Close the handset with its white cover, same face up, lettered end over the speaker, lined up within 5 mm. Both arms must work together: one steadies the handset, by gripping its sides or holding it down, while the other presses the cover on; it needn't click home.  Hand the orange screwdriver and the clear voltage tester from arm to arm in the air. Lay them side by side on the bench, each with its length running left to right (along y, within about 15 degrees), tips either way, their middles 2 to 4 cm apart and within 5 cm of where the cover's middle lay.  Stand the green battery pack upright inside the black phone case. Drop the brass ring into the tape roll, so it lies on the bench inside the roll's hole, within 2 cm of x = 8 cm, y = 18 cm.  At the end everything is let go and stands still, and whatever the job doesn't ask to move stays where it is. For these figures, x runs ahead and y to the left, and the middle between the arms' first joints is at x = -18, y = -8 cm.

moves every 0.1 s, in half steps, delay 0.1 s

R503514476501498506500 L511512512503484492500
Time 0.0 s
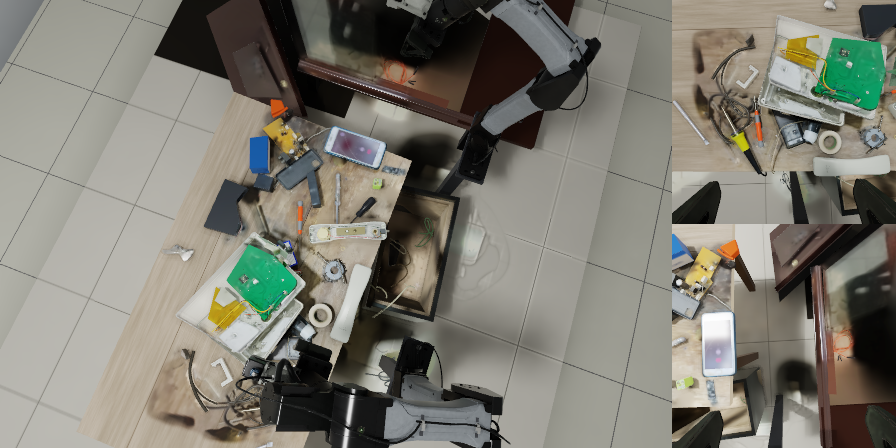C577 R538715415457589517533498594092 L475710230455587518541502591092

R508528451501494511500 L524526524508468485500
R516542410504490521500 L540542538511444474500
R522546387507488530500 L553550542515424468500
R528554373504490534500 L556550543516410467500
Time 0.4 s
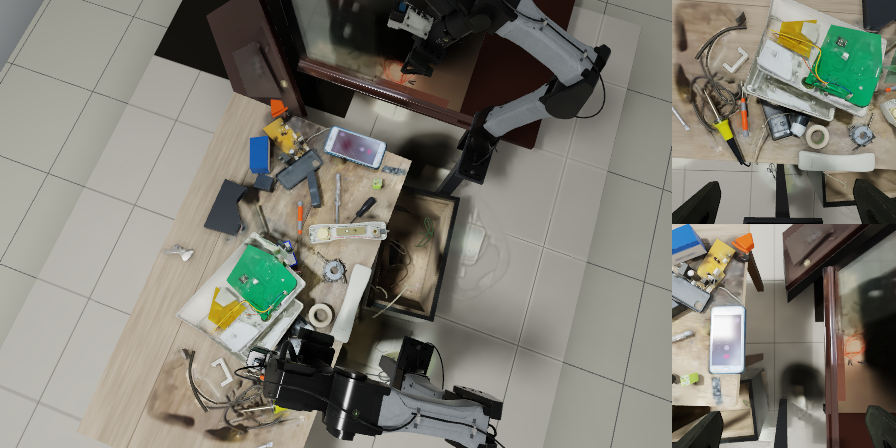C577 R539724401449585514524499597092 L480717237465592515527494596092

R530560376503494532500 L555550541516400467500
R526560394501500529500 L553550542516396467500
R522556412500506527500 L553554545516394465500
R517548428501512529500 L552558547515394463500
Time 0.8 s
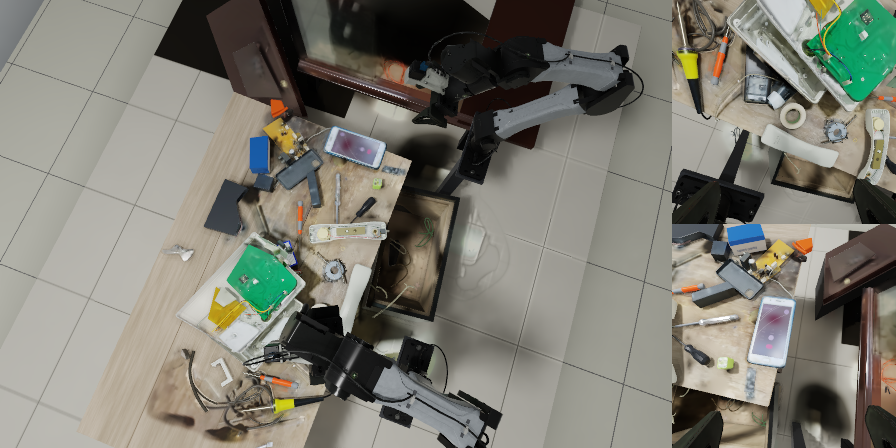C577 R543736374433574505507500600092 L489727247480597509477486596092

R515544434502516530500 L553560549515396463500
R511540431502518535500 L556560552516396462500
R508538428500518538500 L561558556517398459500
R507542418498518544500 L557558563519400459500
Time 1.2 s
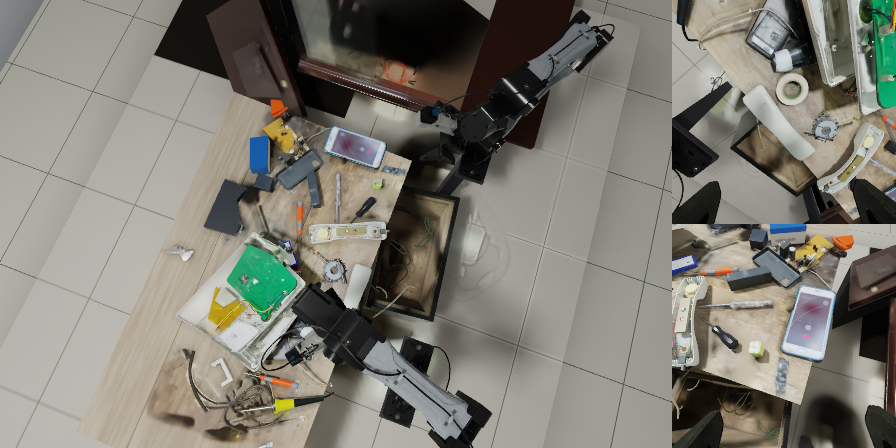C577 R547746358427568502499497600092 L496736252493599508439489579092

R506548407495514547500 L556560564521400458500
R505546405494512548500 L549574551516420465500
R505538410493510547500 L543586539510440472500
R506532411491506543500 L529586521506462481500
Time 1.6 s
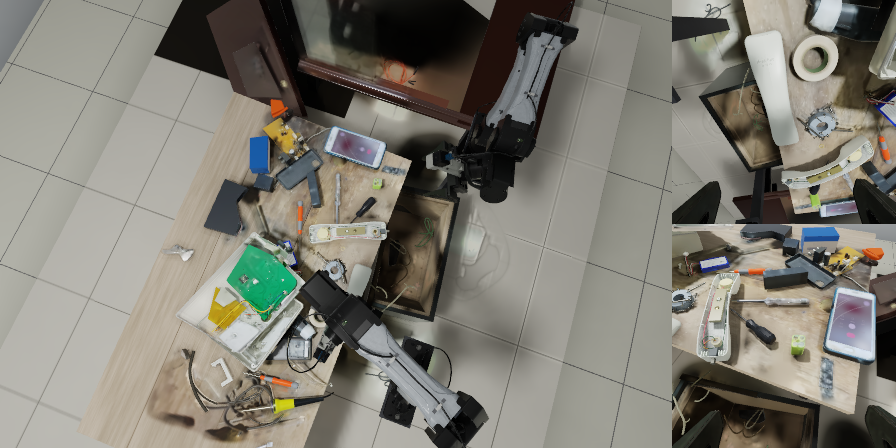C577 R550759337415553502497493600092 L502752260505599515411497546092

R507532410492502540500 L519580510503478489500
R507536413493498539500 L513548504503488494500
R505540410496494540500 L513518502503492496500
R491548435498496530500 L507500505504496498500
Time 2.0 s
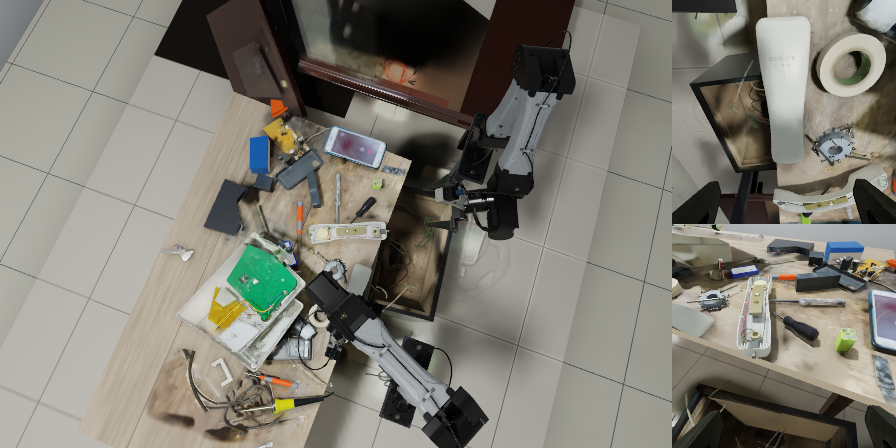C577 R552768322408540497495495600092 L504761260507599515409500541092

R478556462502500521500 L504494507
R461550491510500515500 L504494507
R448548509519500510500 L504494507
R435534518526500507500 L504494507
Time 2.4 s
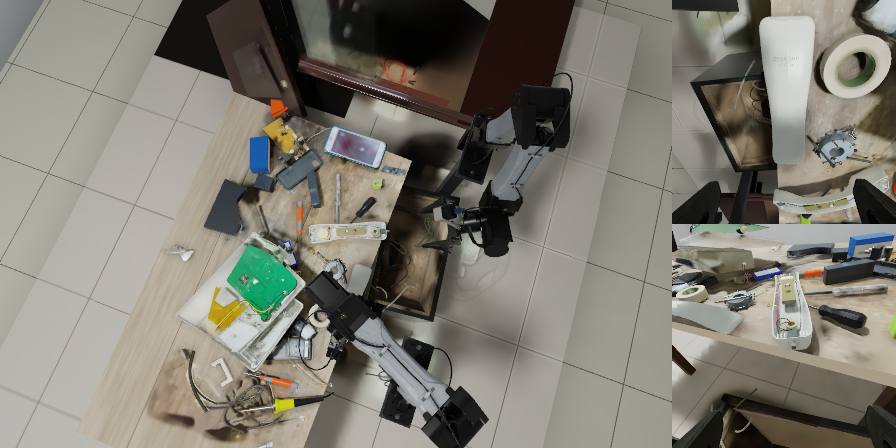C577 R548778315405532493495507600092 L504761260507598516408500540092

R431532515530498502500 L502496504
R454522511530496500500
R479516507529494499500
R495508503520494499500
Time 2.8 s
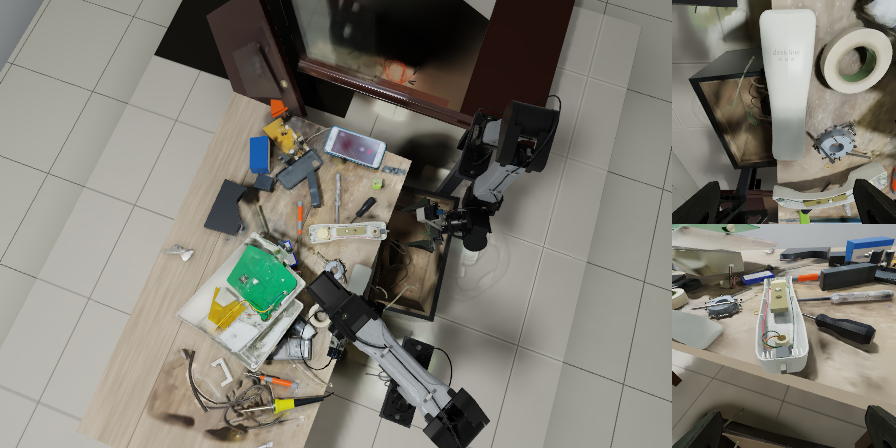C577 R540781317405531495494498600092 L505760260507598517408500540092

R494502501511498499500
R495502503507500501500
R495500503
R496500502
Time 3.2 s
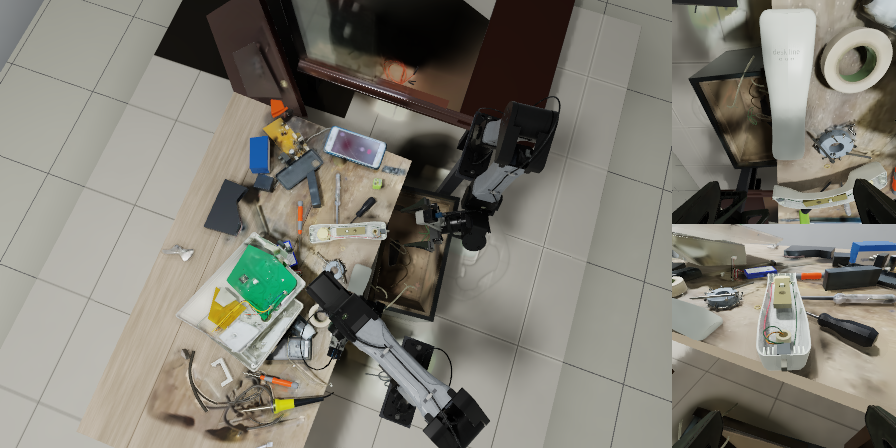C577 R539781317405532495493494600092 L505760260507598517408500540092

R496498502
hold
hold
hold
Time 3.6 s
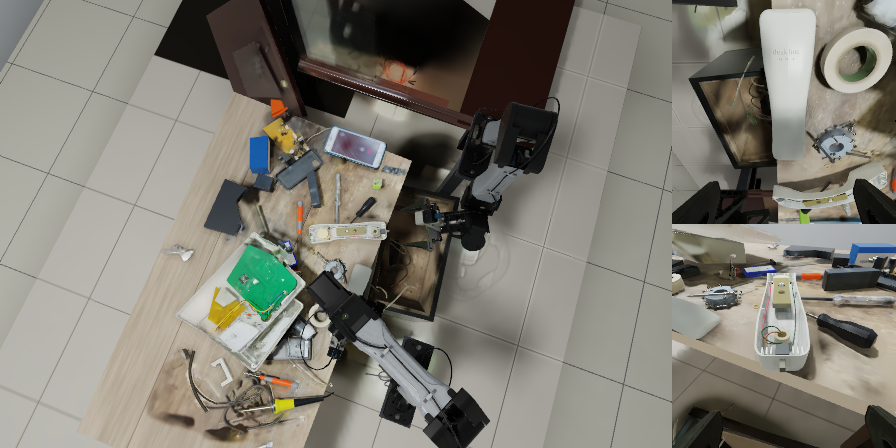C577 R539781317405532496493493600092 L505760260507598517408500540092

hold
R479500495498502501485 L498524501500500500483
R460502489498502501485 L496548500500498500483
R452506486502500499485 L500570496496498497472
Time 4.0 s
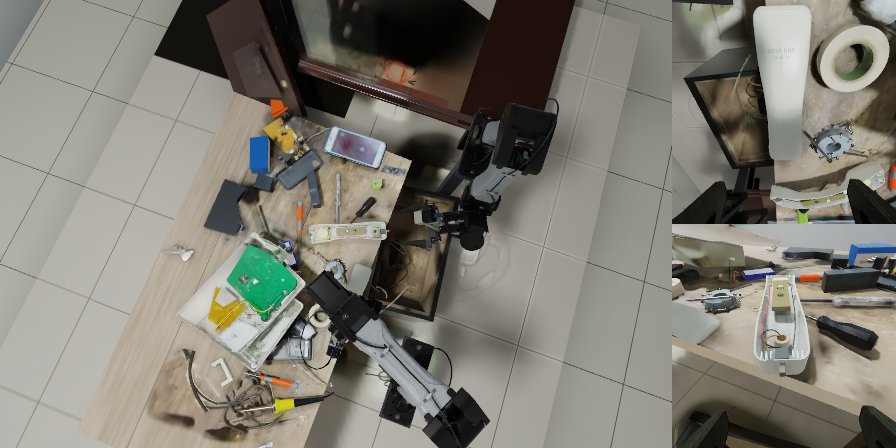C577 R536781318405530498496495600078 L504763261505598519408497540076

R455506478504496498492 L501578493495498496480
R463506476503494496500 L503578492495498494490
R466508477503492496500 L506576490493498495500
R467508479501492497500 L506564490495500494500
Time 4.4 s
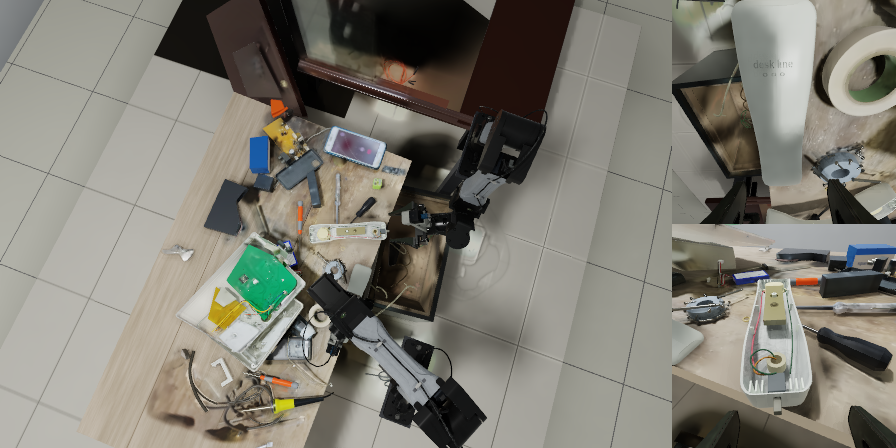C577 R529783317405530499497495600071 L503775262504598520408496540057

R467510479501494497500 L506554490495498494500
R478508480501494497500 L505534493495500494500
R489502479499494498500 L505520493495500496500
R496498479497494499500 L503512494
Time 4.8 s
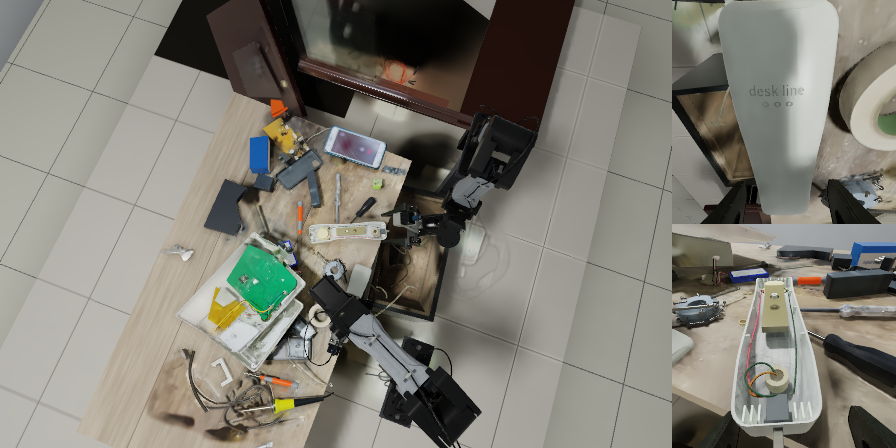C577 R526784317405531499497493600071 L504780261505598519408497540057

R497498481497494499500 L502510495
R498498483497494499500 L502508495
R498498483 L502508495
R497498486 L502508495
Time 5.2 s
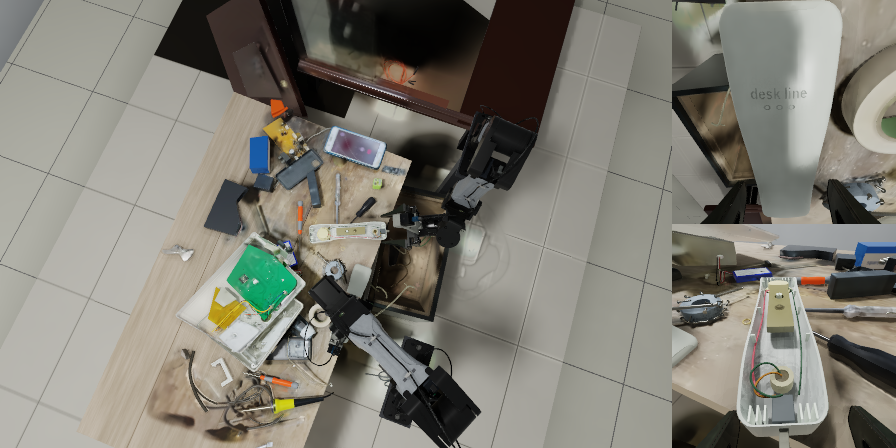C577 R526784316405531498495493600071 L504781261506598519408498540057

R497498490 L501506497
R500498496 L501504497
hold
hold
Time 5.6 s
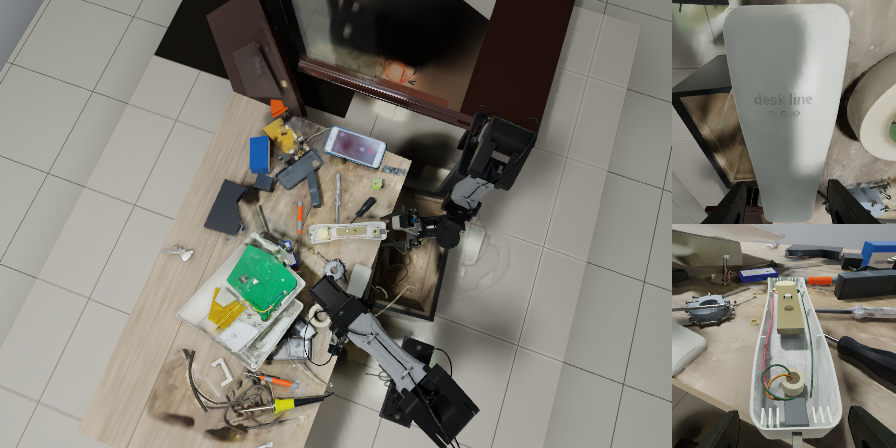C577 R525784314405532496494494600071 L504781261507598518408499539057

hold
R500500500500500500471 L500500500500500500478
R500500500500500500471 L500500500500500500478
R500498500500500500486 L500500500500500500489
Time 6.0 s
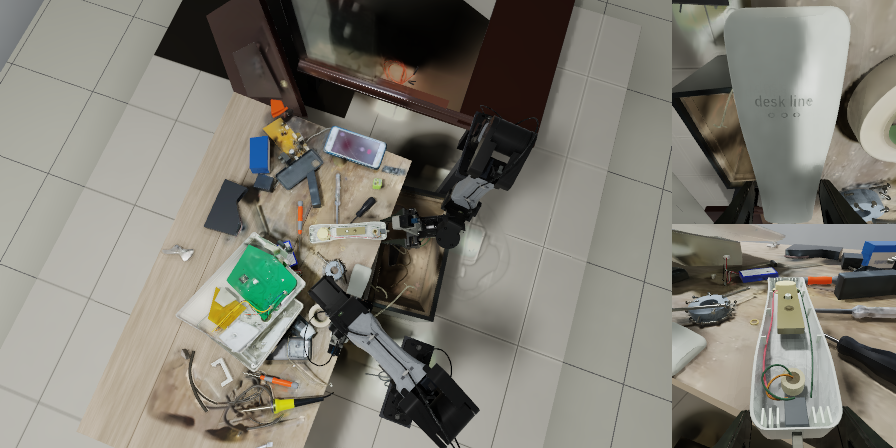C577 R525784314405532496494494600047 L504781261507598518408499539039

R500498500500502500495 L500500500500500500495
R500498500500502500495 L500500500500500500495
R500498500498502501495 L500500500500500500495
R501498502498500501505 L500500500500500500506
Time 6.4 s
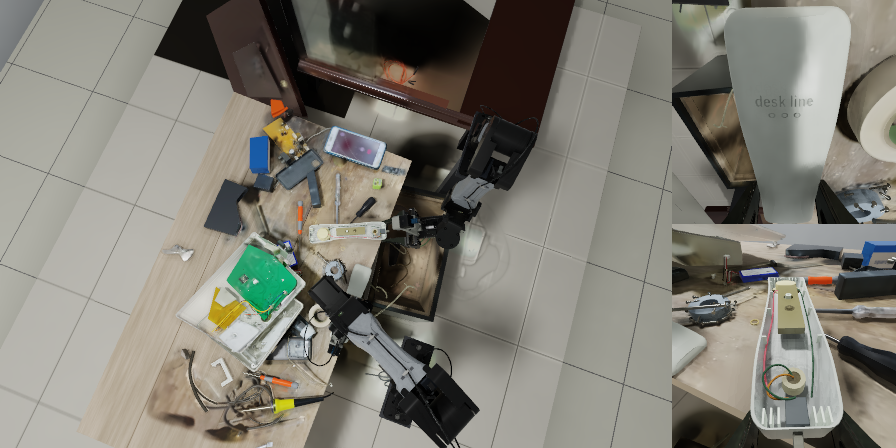C577 R525784314405532496494494600047 L504781261507598518408499539039

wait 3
L494464505501500502500
L490428512505500504500
L482412543506514508500
R500502504 L474406579514528513500
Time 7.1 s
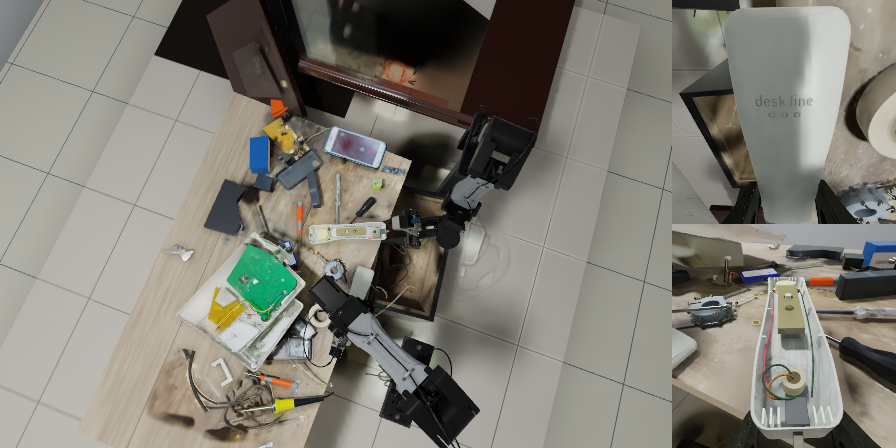C577 R525784314405531496494495600047 L504776260508598516408502540039

R500502504 L480432609509548509500
R500502504 L493460625502562504500
R500504504 L498474634501572502500
R500502504 L500474635503576501500
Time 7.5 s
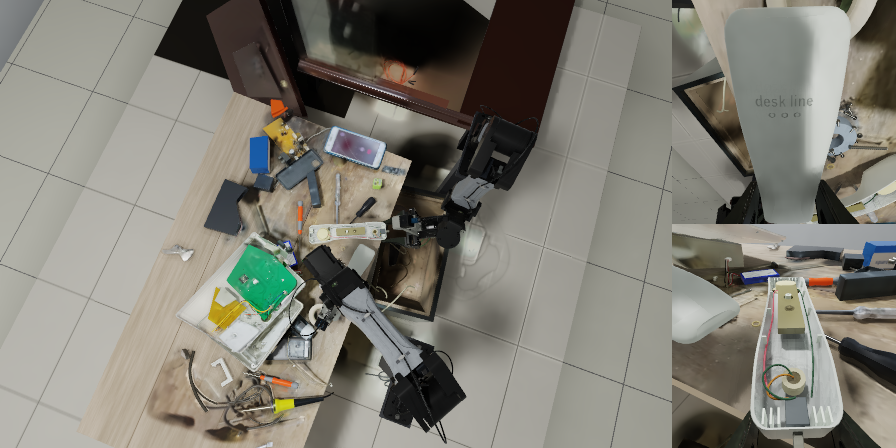C577 R525784314405531496494495600047 L502769279512598514423500563039

L497472632505580502500
L494472632507582501500
L493478607508588503500
L490482589510594502500
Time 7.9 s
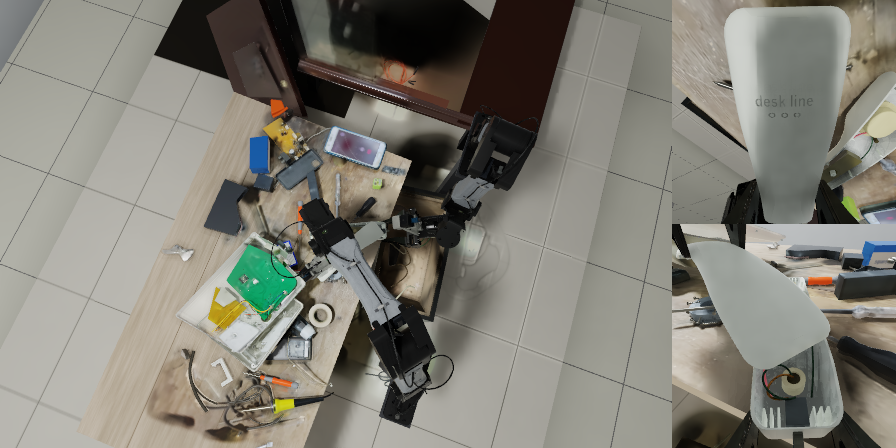C577 R525784314405531496494494600047 L501768300518598506453503588039

L491490565508592503500
L492496558511588503500
L501518540508562503500
L506536529506540503500
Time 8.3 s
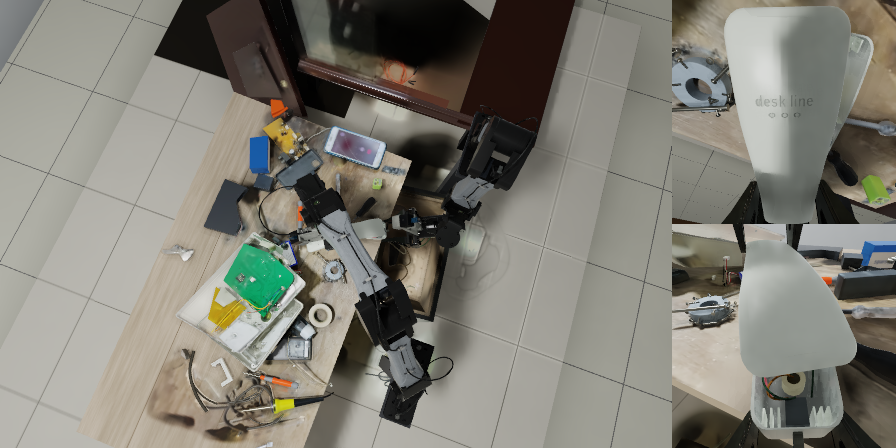C577 R525784315405531496494494600047 L500770309521598501494501600039

L506526520505520504500
L507514510501512502500
L510506502498508501500
L508506503498506501500
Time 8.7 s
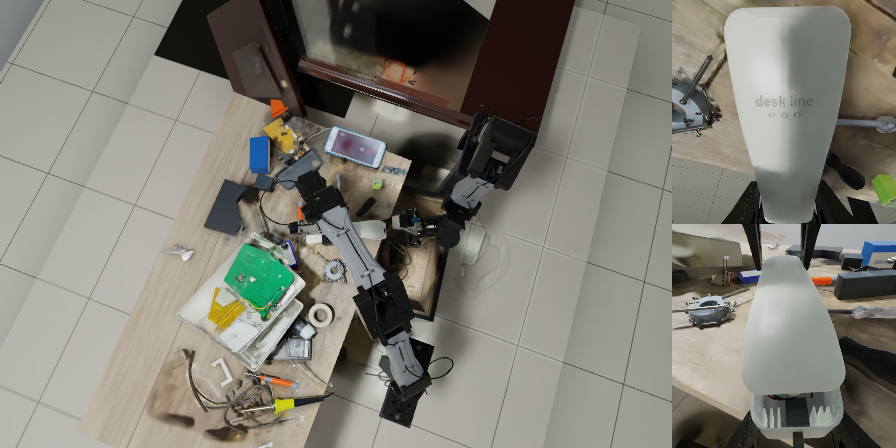C577 R525784315405531496494494600047 L500772310521598501499499600039

L508506503
L508506503
L508506503
L505504502
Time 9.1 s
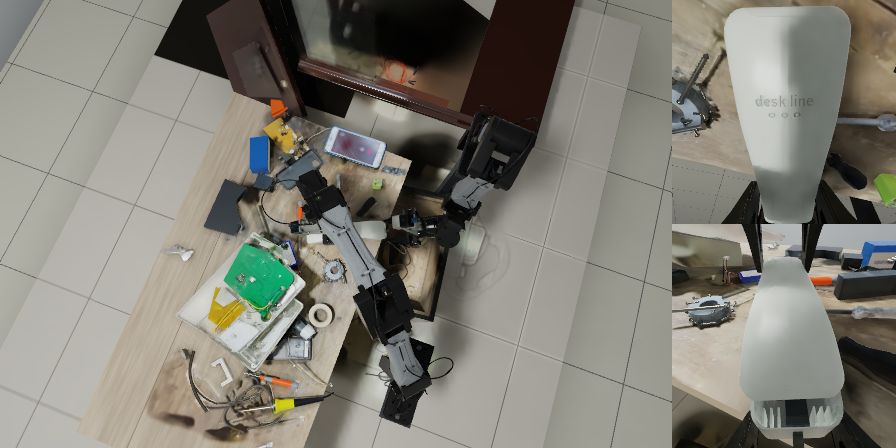C577 R525784315405531496494494600047 L501772311521598501501499600039

hold
hold
hold
hold
L504504503
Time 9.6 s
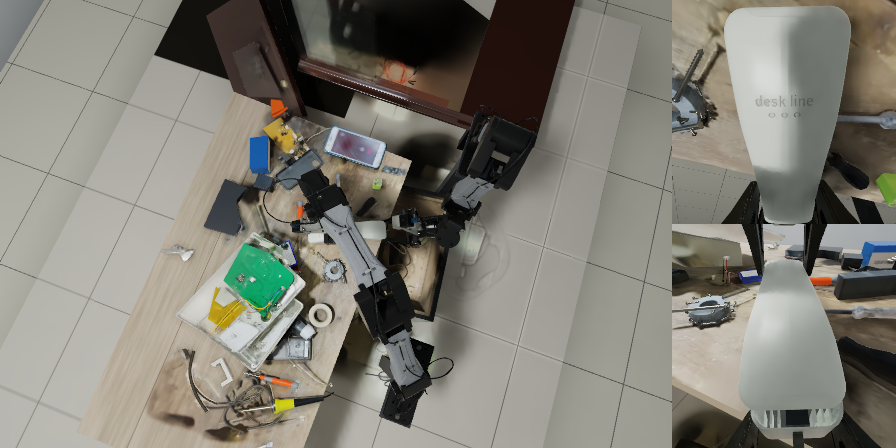C577 R525784315405531496494494600047 L501772311521598500501499600039

L510506506
L513512507
L512516505
L507512501
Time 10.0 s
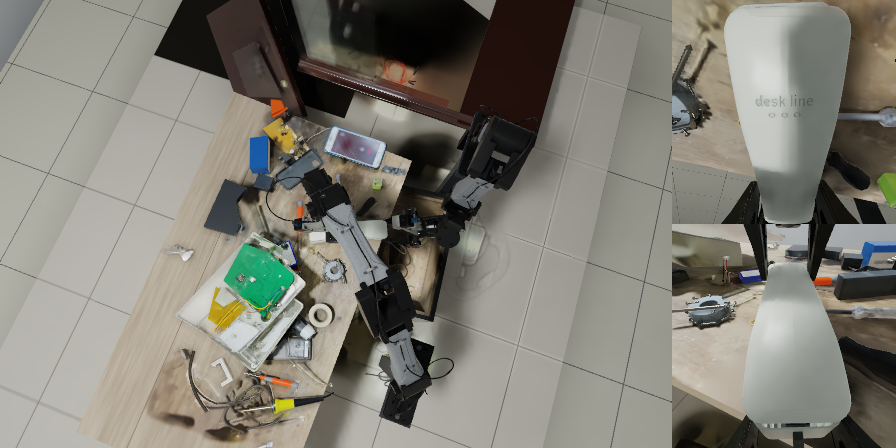C577 R525784315405531496494494600047 L503774312520598500503499600039

L504506498
hold
hold
hold
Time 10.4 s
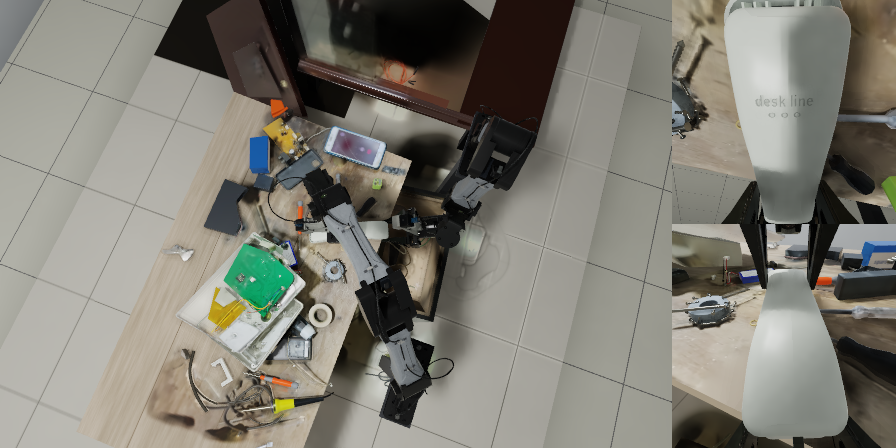C577 R525784315405531496494494600047 L503775312521598500503500600039

L500504500
L500510500
L500512500
L500516500
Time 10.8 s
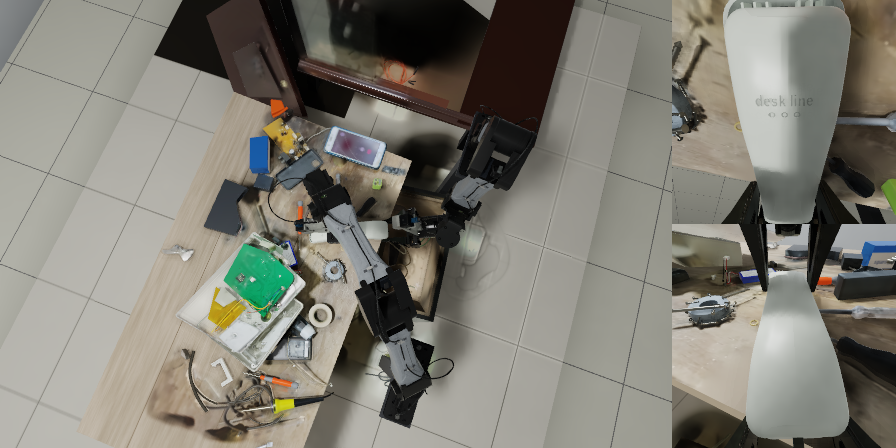C577 R525784315405531496494494600047 L503775312520598500502499600039

L499514498
L501512497
L501512497500498500525
L501512497500498500525
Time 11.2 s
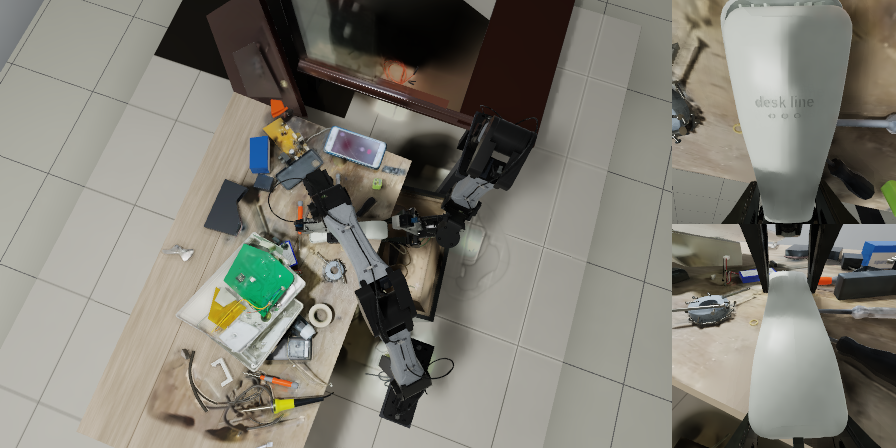C577 R525784315405532496494494600047 L503776314520598503502496600056

L502510490496500500514
L501512481492500497500
L501512481492500497500
L500512482492500497500
L500482487496500500500
L498450492498500501500
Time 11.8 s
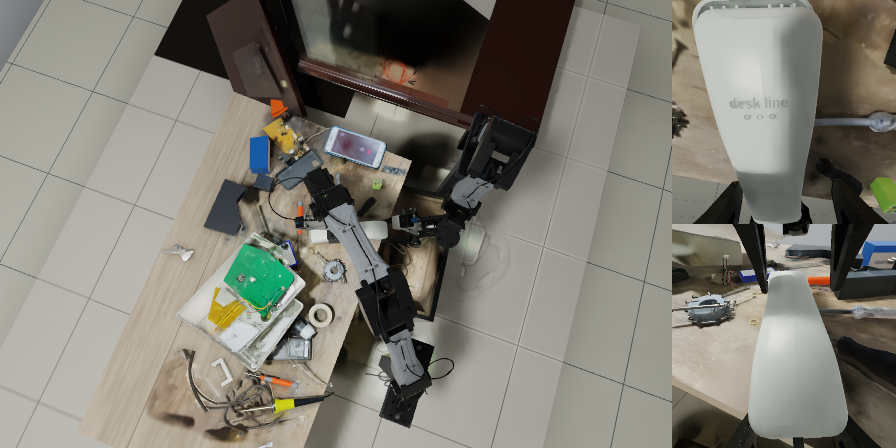C577 R525784315405532496494494600047 L503775314520598504502496600063

L500446491496500500500
L490444512504500503500
L488454520509500504460
L488470520511500503460
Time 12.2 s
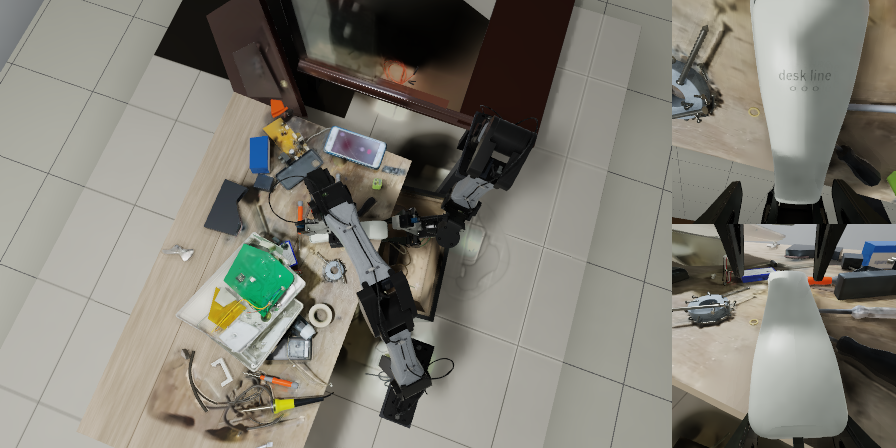C577 R525784315405532496494494600047 L504771310522598497502503600034

L490478519511500503472
L491476518511500503491
L491478518509500504500
L491478518509500504500
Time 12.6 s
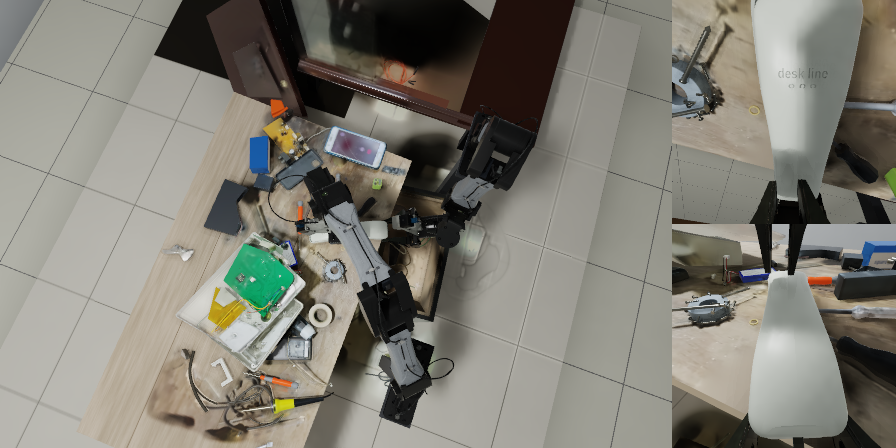C577 R525784315405532496494494600047 L504771310521598497502503600016

L491478518509500504500
L493482513508500503500
L495502507
L498518505
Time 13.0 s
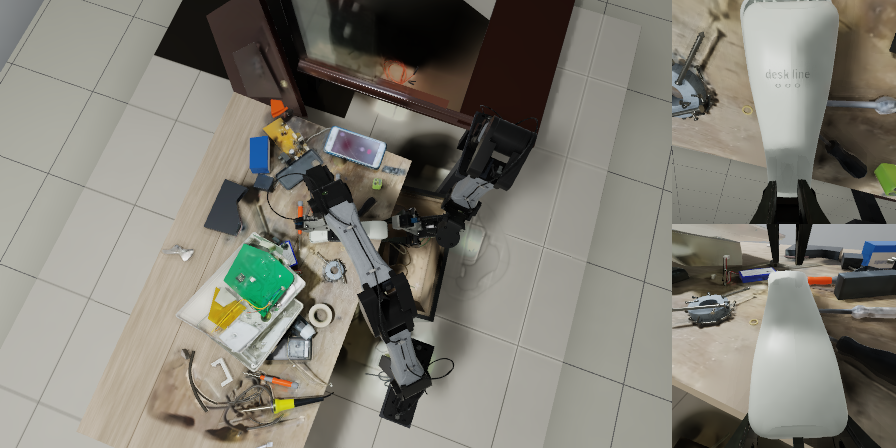C577 R525784315405532496494494600047 L503769312520598500502499600016

L502526499500500500500
L507534487494500497500
L509536482491500496500
L506540481489500497500
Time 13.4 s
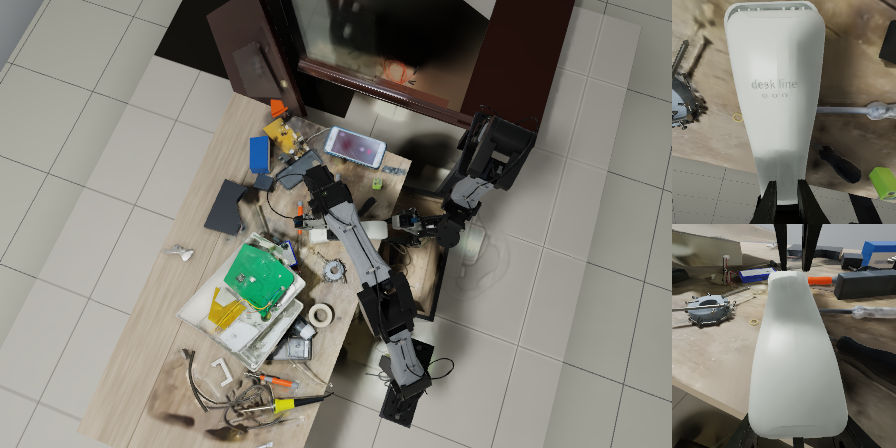C577 R525784315405532496494494600047 L503771313519598502502498600016

L506536481489500497500
L507532483489500497500
L508528485491500496500
L506526486491500496500
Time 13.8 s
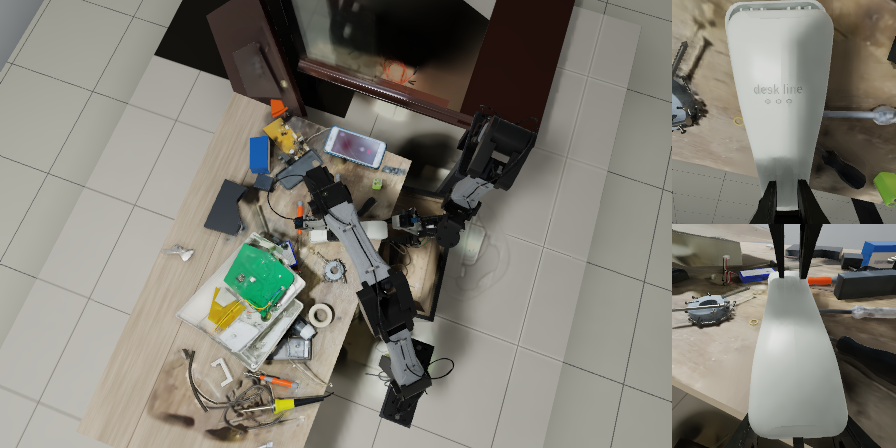C577 R525784315405532496494494600047 L503772313519598501502499600016

L506526486492500497500
L506526486492500497500
L505522488494500497500
L505518488494500497500
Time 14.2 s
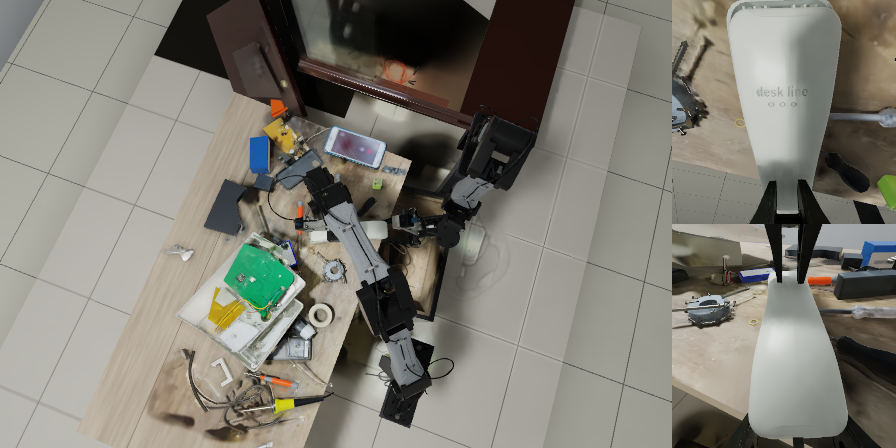C577 R525784315405532496494494600047 L503773312519598500502500600016

L505518488494500497500
L505518488494500497500
L506518490494500497500
L505518488494500497500
L505518488494500497500
L506518490494500497500
L506518490494500497500
L506518490494500497500
L505518488494500497500
R501500497500500500528 L503480496499500498500
R499500498500500500528 L499444503503500501500
R522482495498500501516 L495426503509506504500
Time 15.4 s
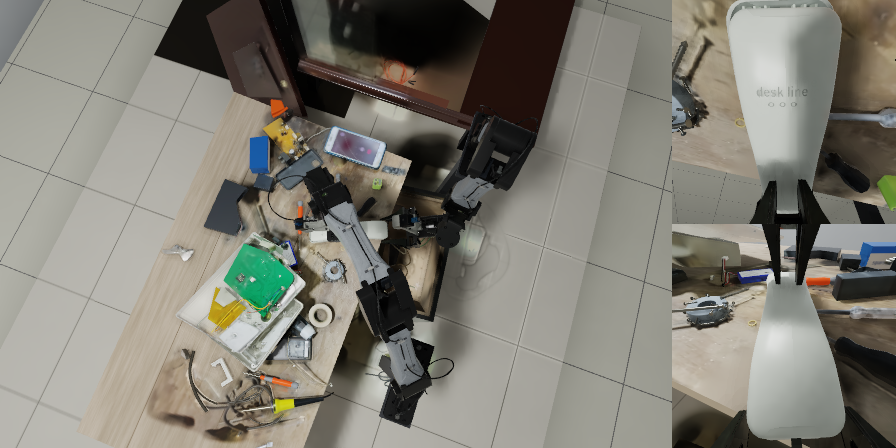C577 R525784315405531497495494600073 L504773311521598497502503600016

R544464493 L486414512518514509500
R554442508494498501500 L488430502524538517500
R554430526490500503500 L486440494531560525500
R540432556494502501500 L487450480533576528505
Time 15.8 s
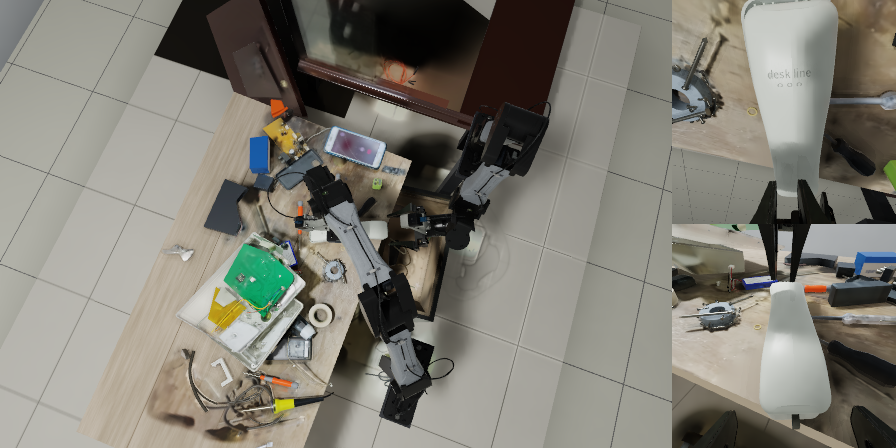C577 R531776316405531497495493600074 L503768310517599500515497599016

R529434568 L492460468529586530505
R515450567502490495500 L493468465529592530506
R505468561510478488500 L493468465529594530500
R498496548526458475495 L491464469530594532500
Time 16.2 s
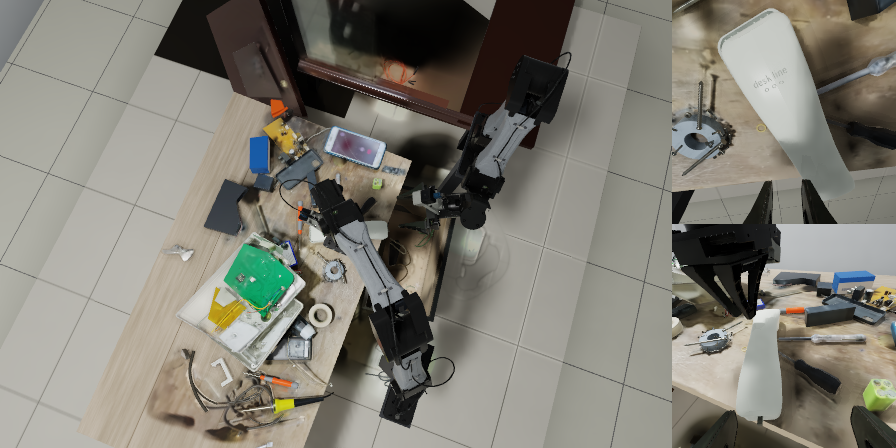C577 R534763327404529496495499600074 L504768305507599509555489583023

R499512532537442467495 L489460470531594533500
R498518514539428462493 L487460471531594533506
R502522504538418460495 L489462470531594533506
R502520495535410459493 L491466473530594532505
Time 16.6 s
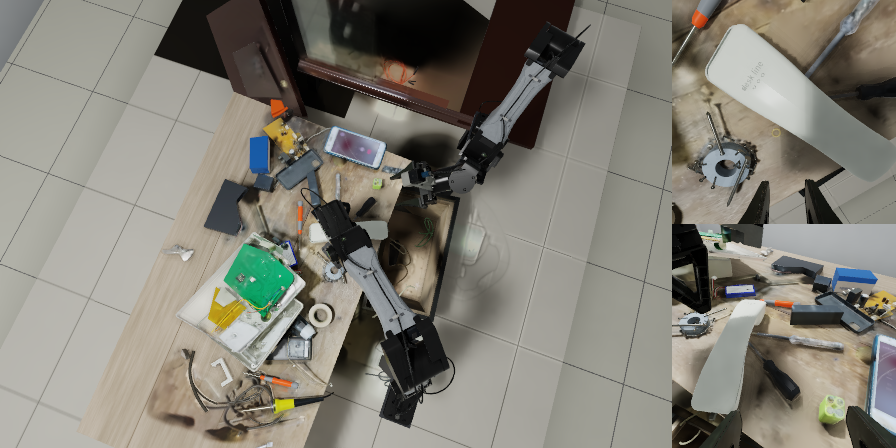C577 R529763338413548486476485596066 L504768299499598522586490549028

R500504482530402462495 L496470479530596532500
R495484473524396463493 L502482486529584525500
R495476473520392465495 L504494487526572520500
R494476476520390465493 L508516494520548512500
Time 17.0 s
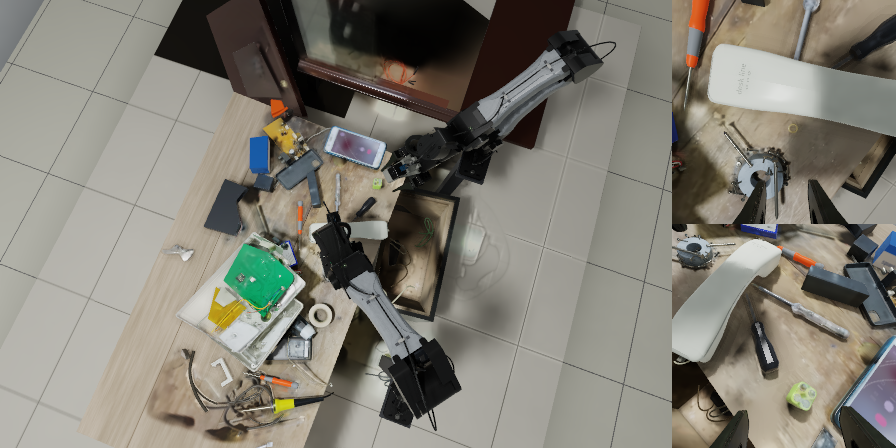C577 R525766343443577470436482575056 L503771292497594533600500509030

R493476481516390467495 L508528503514530506500
R488474486514392470493 L509512509513518502500
R482474491511394474495 L506494511509510500500
R481492494505410484495 L504486512508508498500
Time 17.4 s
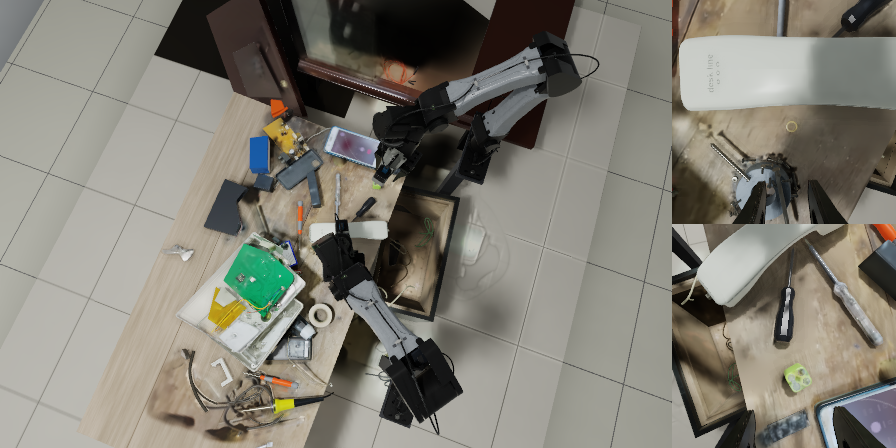C577 R523766343483592464407497538048 L504776291497594535600503500030

R478512496500426491500 L502482512508506498500
R492538493496450497500 L502482512510504497500
R499556489493468499500 L502482512510504497500
R506540486488480499500 L499482512508504498500
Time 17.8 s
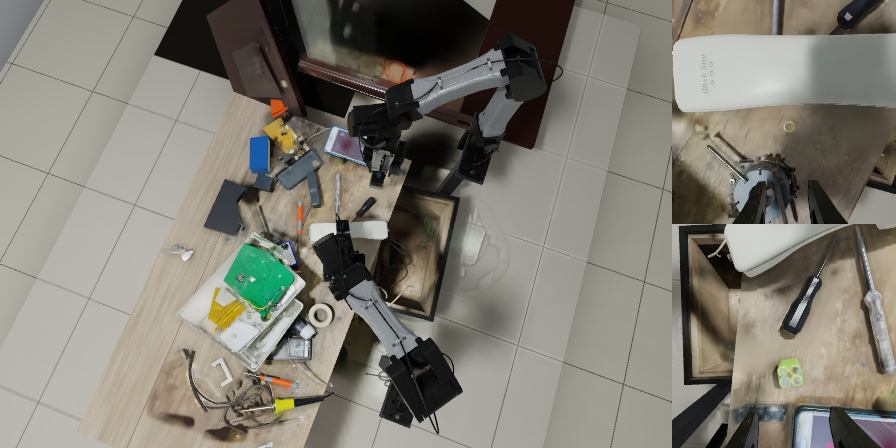C577 R519770343490593465401496516047 L504776291499593536600501499030

R521534489491488491500 L498482510507502501500
R521520489488492490500 L496484509505500502500
R519516488489494492500 L496484509505500502500
R520516487488494490500 L495484507
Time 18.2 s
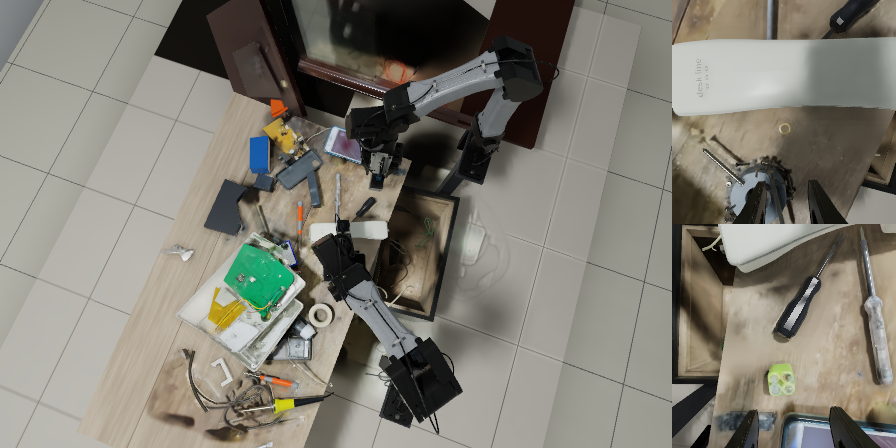C577 R519772343491593465401496513047 L505776291501593537600500498030

R520516487490494489500 L495486507
R517512489491496491500 L495486507
R511506492493498495500 L495490507
R509502495 L496494505
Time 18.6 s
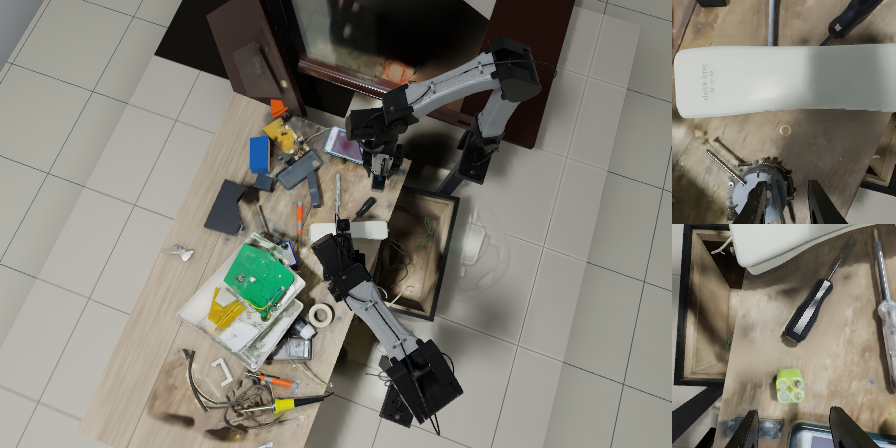C577 R522774341495592461401499512047 L504774292500592538600501498030

R504500498
hold
hold
hold
